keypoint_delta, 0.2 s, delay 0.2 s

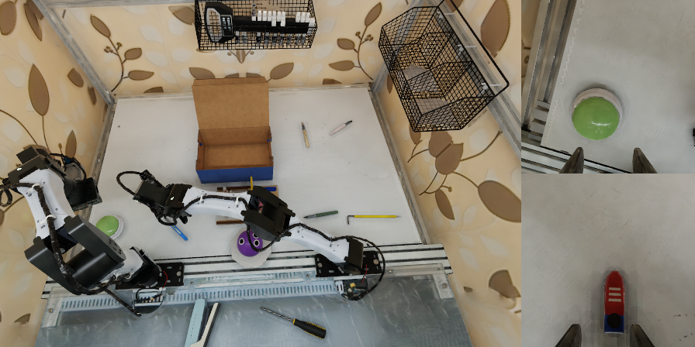R -343 851 368, -46 76 45, 72 2 70, 36. L -507 744 310, -7 99 16, 92 0 39, 38. Camera 889, -1 88 48, 100 1 0

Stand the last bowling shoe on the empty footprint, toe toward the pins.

R496491504492488516502487518 L500500500504500502496500498
